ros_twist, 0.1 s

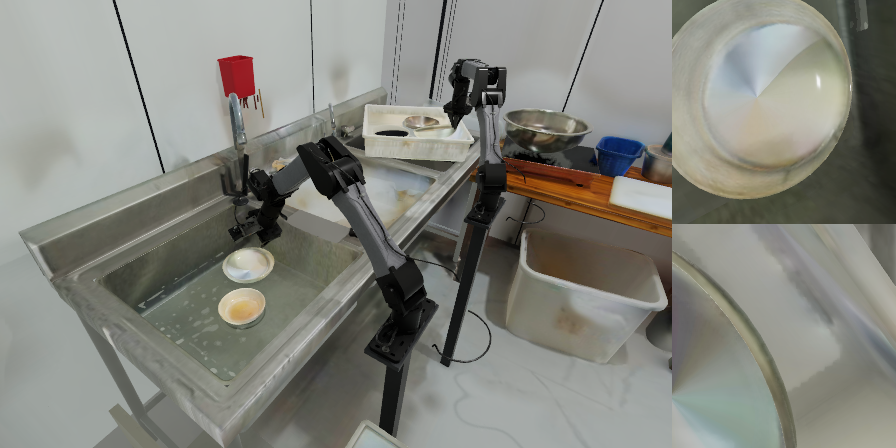R 271 -686 212, 4 -16 -99, -99 14 -6, 4. L 545 229 43, 48 1 -88, 86 -23 46, 52. Camera -193 848 707, 48 -68 -55, -82 -58 0

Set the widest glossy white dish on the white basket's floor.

right_twist: {linear: {x: 0.002, y: -0.002, z: -0.030}, angular: {x: 0.00, y: 0.00, z: 0.00}}
right_gripper: {position: 0.000}
left_twist: {linear: {x: 0.000, y: 0.000, z: 0.000}, angular: {x: 0.00, y: 0.00, z: 0.00}}
left_gripper: {position: 0.052}
